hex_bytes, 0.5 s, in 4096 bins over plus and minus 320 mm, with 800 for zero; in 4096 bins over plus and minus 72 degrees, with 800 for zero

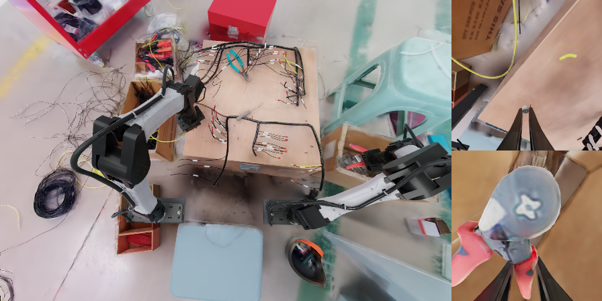R 686 818 168, 22 97 3, 18 -1 -98, 29. L -137 674 297, 0 100 0, 83 0 56, 7. Camera 1011, 0 96 28, 100 0 0

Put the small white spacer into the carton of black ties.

8058037E280580A8057D594769681A7FB834842FFF
